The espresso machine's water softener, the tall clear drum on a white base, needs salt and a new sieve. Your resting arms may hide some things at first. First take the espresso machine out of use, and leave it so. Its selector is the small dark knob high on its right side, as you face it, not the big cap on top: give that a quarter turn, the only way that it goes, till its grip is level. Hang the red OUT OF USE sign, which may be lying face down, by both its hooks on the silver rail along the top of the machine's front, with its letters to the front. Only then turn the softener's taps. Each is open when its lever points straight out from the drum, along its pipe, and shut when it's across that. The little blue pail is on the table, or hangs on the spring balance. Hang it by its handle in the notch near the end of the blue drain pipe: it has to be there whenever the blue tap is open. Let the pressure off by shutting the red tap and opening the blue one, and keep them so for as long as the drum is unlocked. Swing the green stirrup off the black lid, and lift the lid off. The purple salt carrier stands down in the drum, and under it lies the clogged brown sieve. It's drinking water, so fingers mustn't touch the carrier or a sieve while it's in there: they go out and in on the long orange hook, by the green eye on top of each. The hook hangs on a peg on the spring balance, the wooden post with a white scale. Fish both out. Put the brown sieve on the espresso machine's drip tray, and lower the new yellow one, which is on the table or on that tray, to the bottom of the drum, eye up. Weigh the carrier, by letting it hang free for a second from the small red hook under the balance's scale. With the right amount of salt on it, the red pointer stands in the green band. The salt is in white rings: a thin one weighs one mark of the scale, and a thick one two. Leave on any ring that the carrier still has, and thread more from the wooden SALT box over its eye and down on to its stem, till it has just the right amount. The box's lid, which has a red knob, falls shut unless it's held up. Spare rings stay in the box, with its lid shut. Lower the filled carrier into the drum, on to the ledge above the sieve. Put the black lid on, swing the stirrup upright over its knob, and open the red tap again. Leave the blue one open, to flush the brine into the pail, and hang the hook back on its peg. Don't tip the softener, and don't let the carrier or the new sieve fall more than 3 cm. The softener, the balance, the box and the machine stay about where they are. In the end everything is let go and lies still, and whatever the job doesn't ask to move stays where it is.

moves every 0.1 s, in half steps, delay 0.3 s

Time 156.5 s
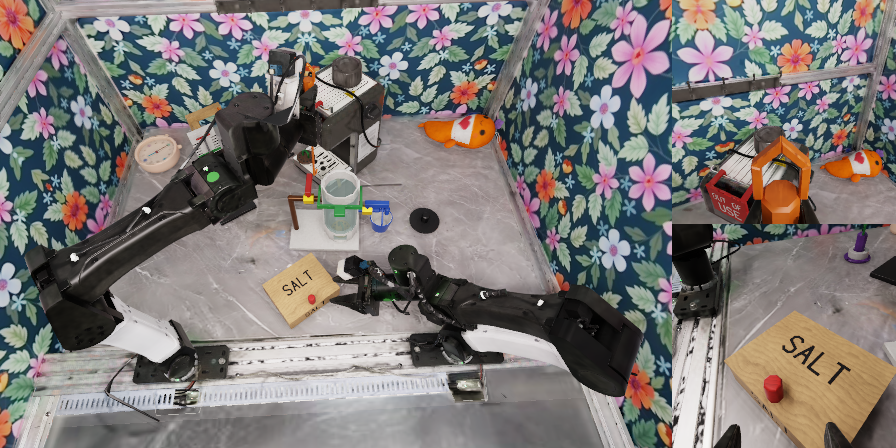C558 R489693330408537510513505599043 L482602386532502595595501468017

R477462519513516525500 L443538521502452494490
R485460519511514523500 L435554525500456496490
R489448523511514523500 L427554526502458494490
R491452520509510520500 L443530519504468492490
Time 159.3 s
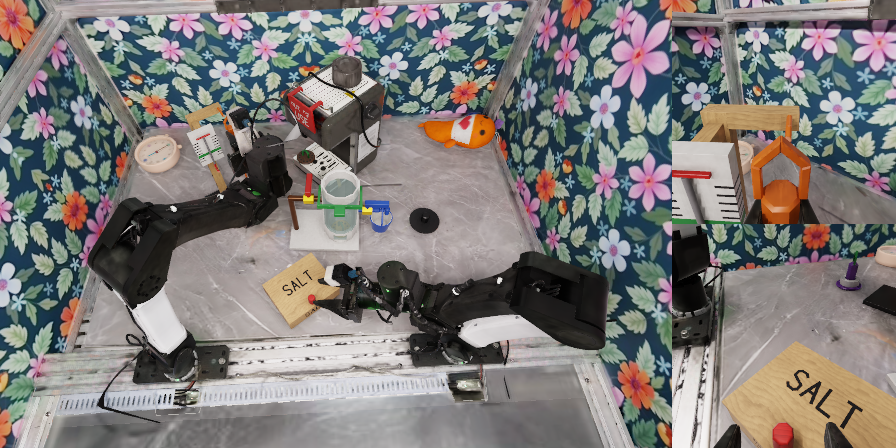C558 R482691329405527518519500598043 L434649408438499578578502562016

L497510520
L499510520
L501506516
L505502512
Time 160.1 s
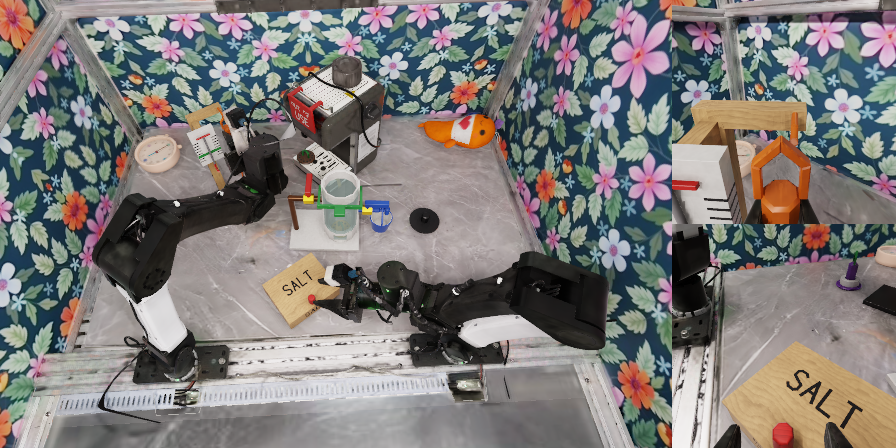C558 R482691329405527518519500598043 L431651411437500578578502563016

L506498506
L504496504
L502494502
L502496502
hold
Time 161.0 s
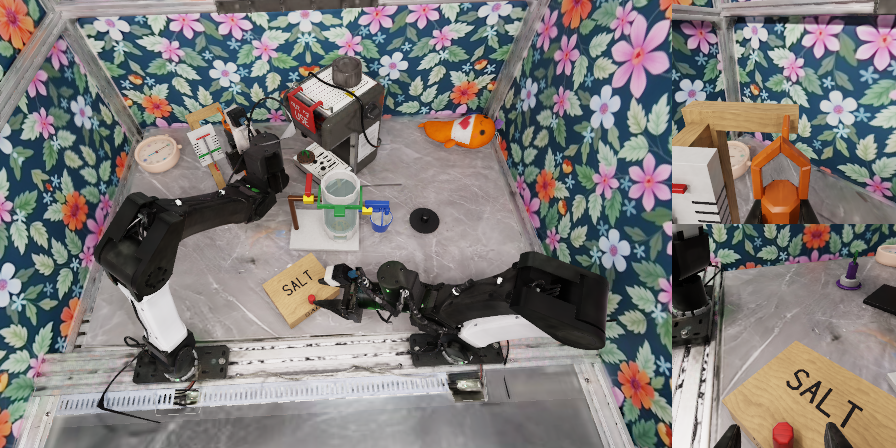C558 R482691329406528518519500598043 L432651412438499579579500562016

hold
L498502506
L493502512
L489502513
L487500515
L491500510
L496500504
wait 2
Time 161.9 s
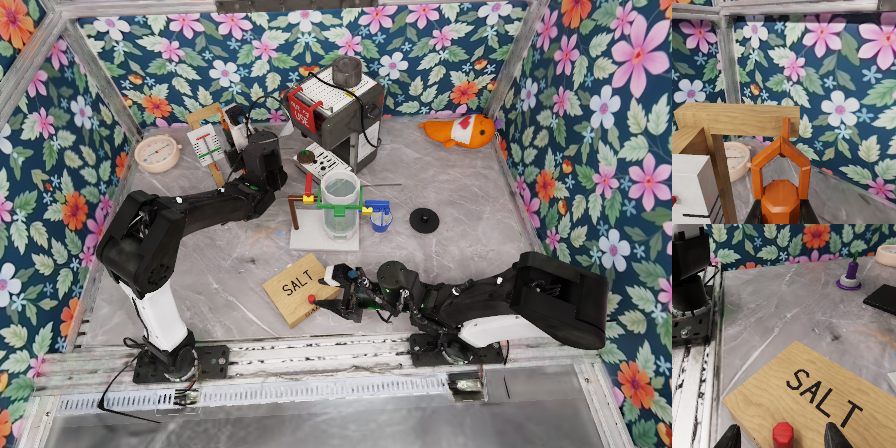C558 R482691329406528518519500598043 L430651414438499578578500562016

hold
R500498500
R490516501 L498504502498500502490
R480536503 L500508502496500504490
R474546505 L493508510
R472540505504500508500 L489508517
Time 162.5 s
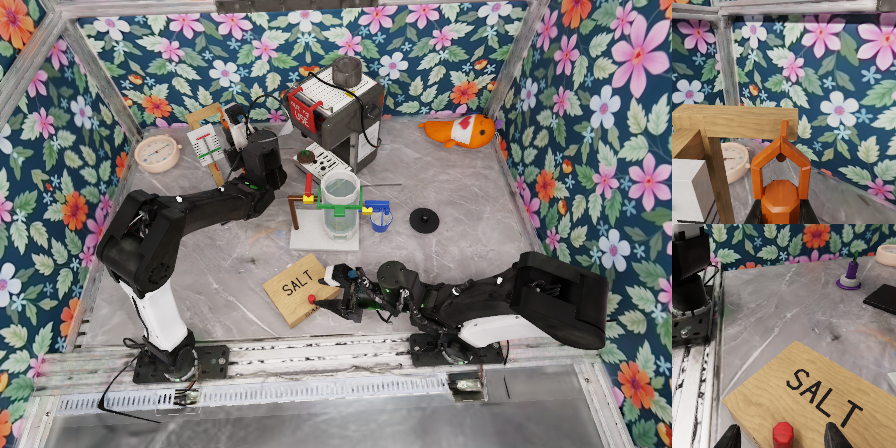C558 R482691329406528518519500598043 L430651414438499579579500562017

R470502506509502518500 L485506521
R470480508511502525500 L487502523
R478480505507500516500 L493494514500500500490
R486482505505500512500 L500492506502500500490
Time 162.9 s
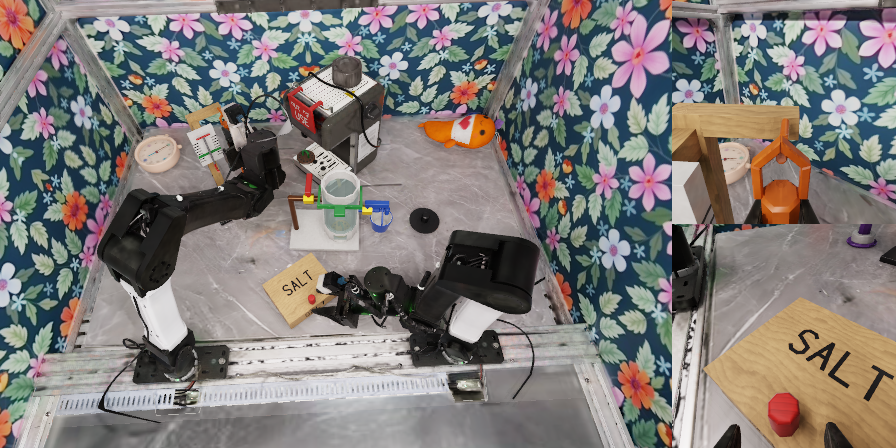C558 R480704329408537516518503598043 L429652416438500578578501562017

R490486503504500508500 L500504500500502502490
R492488502502500506500 L500514498496502502490
R494490502 L500526498
R494490502 L498536496496500504490
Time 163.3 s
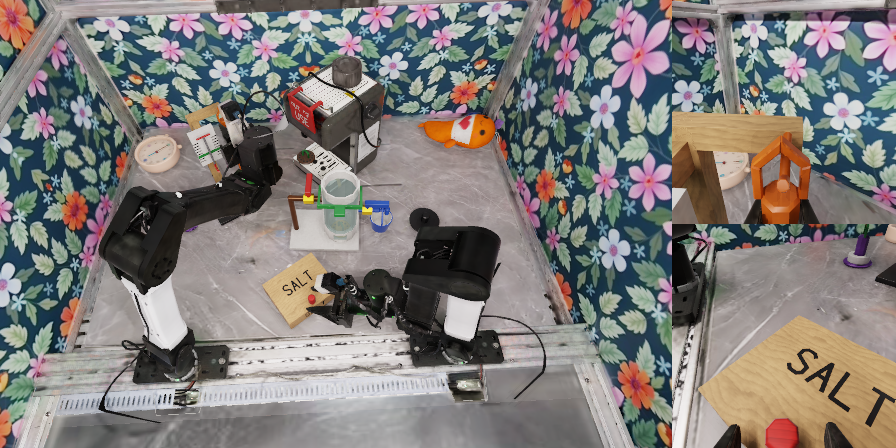C558 R478703330406530517518501598043 L428652418438499578578500562017

R494490502 L498528498
R494492500 L500512500498498502490
R498498500500500502466 L500504500498498502517
R500500498500500500466 L498504498498498502517
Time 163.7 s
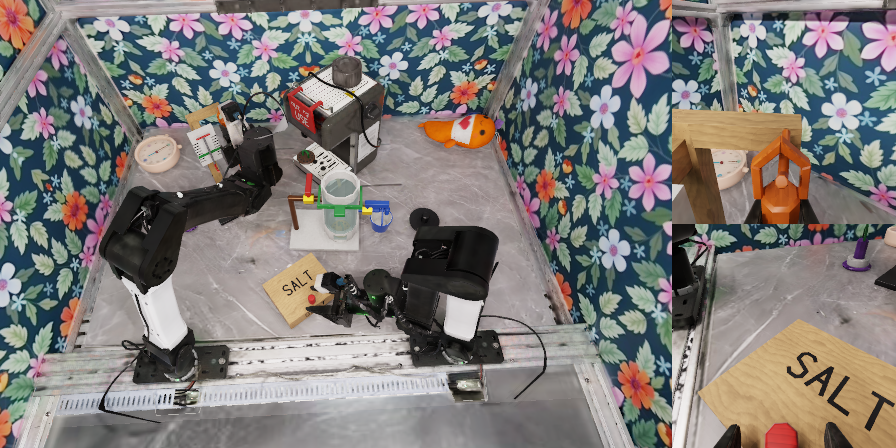C558 R477703330406529518518501598043 L428653418438499579579499562016

R500502498500500500482 L498504498498498502515
R502504502500502498493 L498504498
R502504502500502498493 L498504498
R502504500500502498493 L498504498
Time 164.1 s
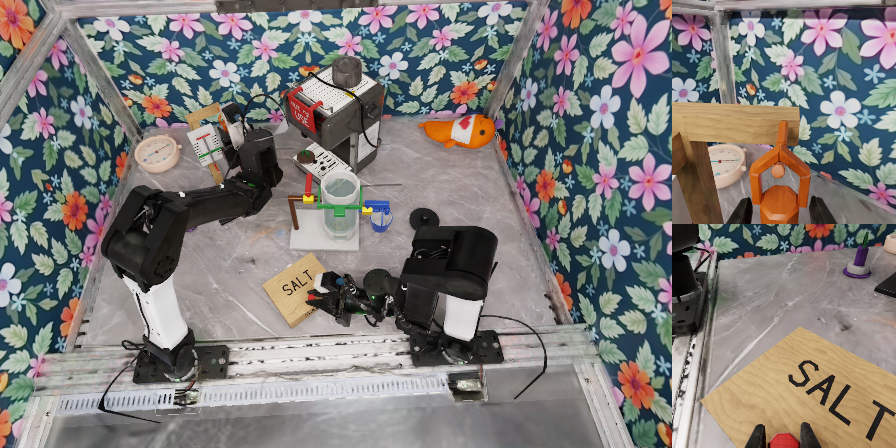C558 R477702330405527517518500598016 L428654418439499579579499561032

L500504500
hold
hold
R502504502
L500504492496498502500
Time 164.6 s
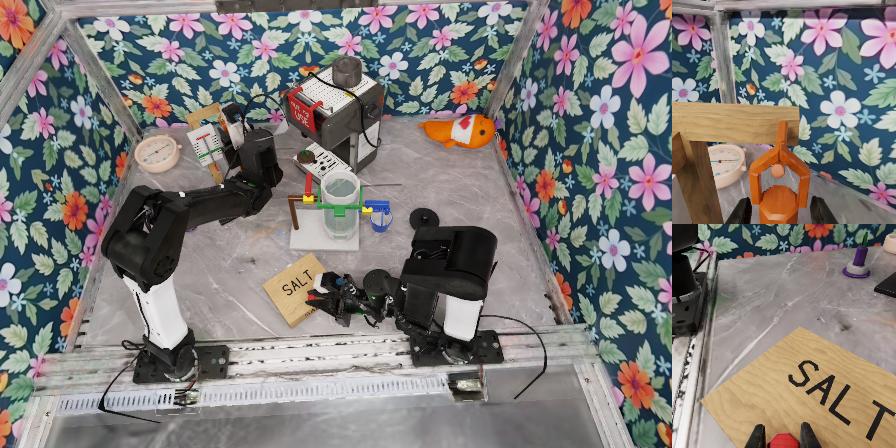C558 R477702330405527518518500598016 L428654418439499579579499561032

L501508484494498504500
R502502500498500498490 L514504465494498504500
R504502500496498498490 L527500445494498504500
R502492502486498491490 L538500422490510503500
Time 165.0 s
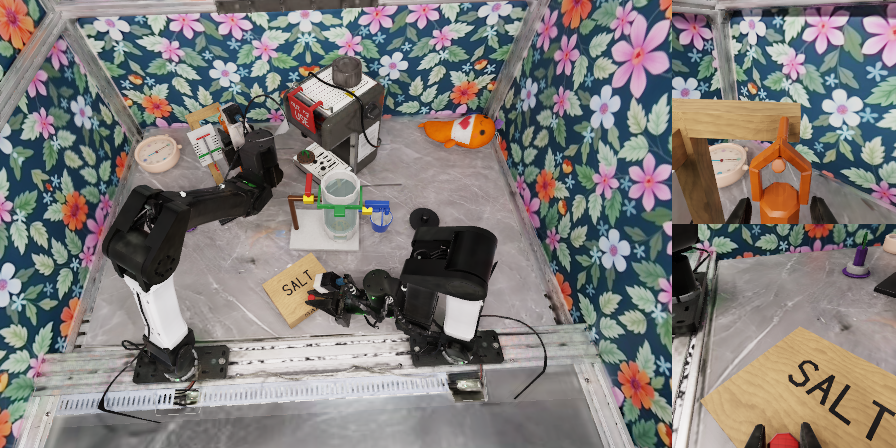C558 R476702330405527518518500598016 L428654418438499578578500562032

R502482504477498485490 L535490408486520501500
R500476504469496478490 L509490410480526503505
R498474506467496476490 L490498421474530503505
R494472506465496474490 L475518435466532506505
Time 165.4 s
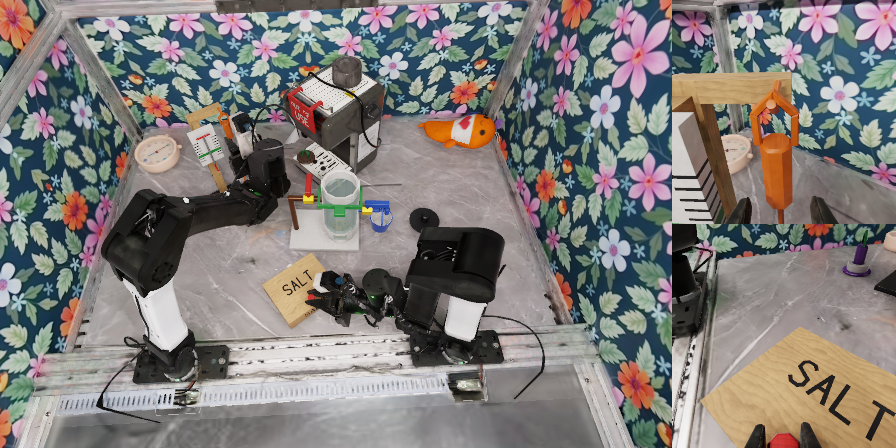C558 R477701330406529517519502598016 L433657411440502580580505560032

R494472506463496474490 L473536441459534510500
R492472506463496474490 L477542441455538512505
R494472506463496474490 L479546439453540516500
R494478506461496474490 L483546437453542514505
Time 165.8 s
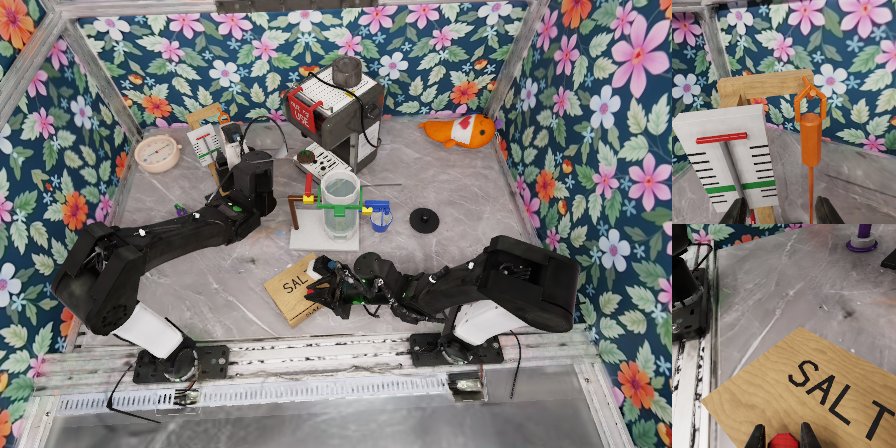C558 R476697331409540513520513597016 L432653400449507586586510550037

R496484506461496472490 L487550435451542513500
R496486508461496472490 L492554431451542515500
R496484508461496472490 L494558428451542515500
R494486508461496474490 L496550428453544514505
